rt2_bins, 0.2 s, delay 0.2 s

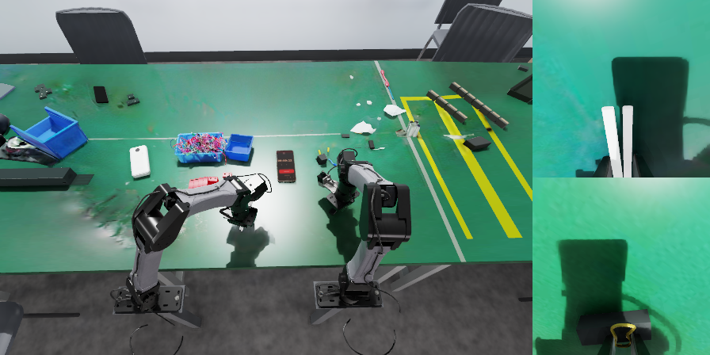R 298 -324 26, 0 -2 -100, 59 -81 1, 14. L 247 25 13, -1 -1 -100, -35 -94 2, 18. Camera -164 -46 989, 52 -2 -85, -3 -100 0

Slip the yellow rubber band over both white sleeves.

0 128 129 128 128 128 128 224 127 127 128 128 128 127 233
